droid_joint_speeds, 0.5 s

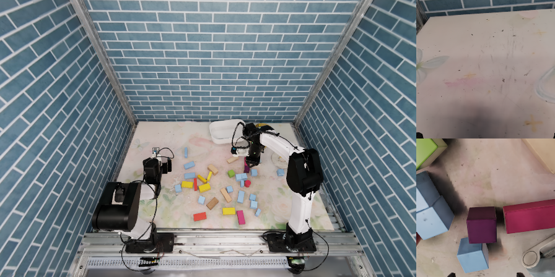R joints 19 117 95 -68 1 -55, 367 -175 88, 0 -1 -100, 96 -26 0, 43. L joints -1 87 21 43 -9 3, 381 321 97, 91 13 -40, 9 -99 -11, 94. Camera -122 62 884, 64 -1 -77, 0 -100 1

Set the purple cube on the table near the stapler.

[0.01, 0.08, -0.11, 0.20, 0.00, 0.01, 0.53, 0.00, 0.00, 0.00, 0.00, 0.00, 0.00, 0.00]
